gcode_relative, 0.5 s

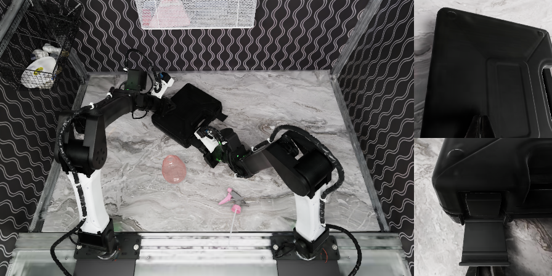R 346 15 13, 50 65 -57, 79 -62 -2, 11. L 498 130 81, 39 -61 -69, -60 -73 31, 3. Camera -102 -22 852, 51 2 -86, 0 -100 -2

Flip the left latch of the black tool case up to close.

T1 G91 G1 X8.8 Y11.2 Z0.9 A0.1 B0.0 C-0.1 S10.6
T2 G91 G1 X0.5 Y0.1 Z0.7 A-0.2 B-0.5 C-0.1 S3.3
